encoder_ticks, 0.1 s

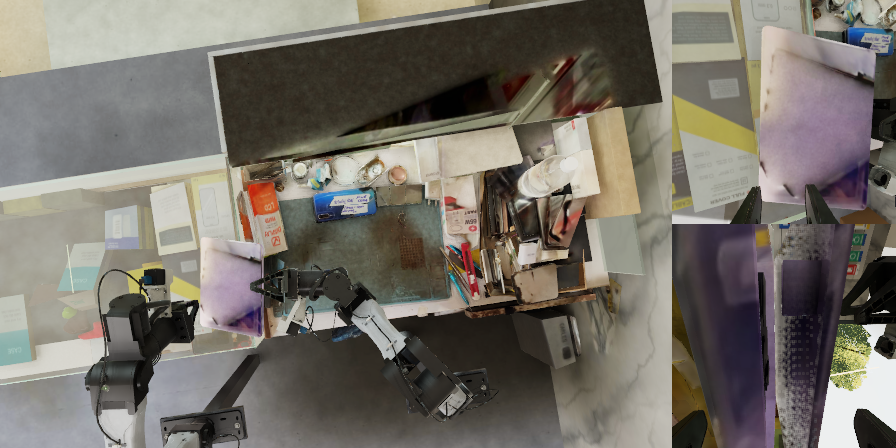R joints 36 119 60 61 -47 -89, 344 93 191, 12 99 3, -1 -2 100, 92. L joints -7 90 101 -79 15 -8, 329 224 282, 32 -30 -90, -9 -95 29, 29. Camera 401 -88 1298, 4 -1 -100, -15 -99 0
2460,3404,2734,2739,1516,1032,92,1968,3071,3192,1151,2221,1958,29

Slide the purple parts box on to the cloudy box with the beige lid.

2469,3411,2732,2742,1536,1043,75,1979,3054,3186,1142,2240,1981,30
